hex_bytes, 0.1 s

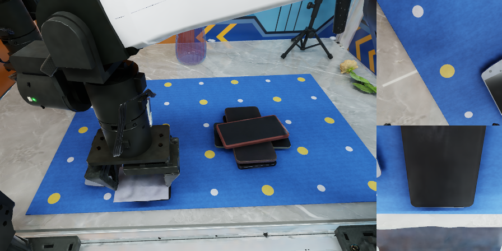R -82 313 197, 0 100 -6, 100 0 5, 79. L -279 285 385, 3 100 7, 92 0 -40, 80. Camera 392, -2 70 72, 100 3 0

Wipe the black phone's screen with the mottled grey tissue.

80380281080280280749C80080080080080080026F
